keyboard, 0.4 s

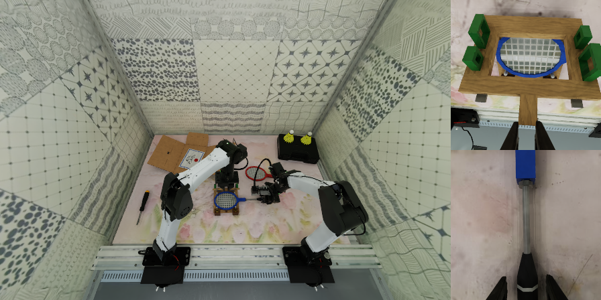R 204 840 352, -41 91 -3, -4 1 100, 36. L 7 706 343, -2 98 -18, 100 2 4, 15. Camera 859, 0 77 63, 100 0 0

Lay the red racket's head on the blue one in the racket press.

R> a2 r75 w41 i5 e2 l1 z10 L> a4 f4 s13 i9 q1 j1 x15
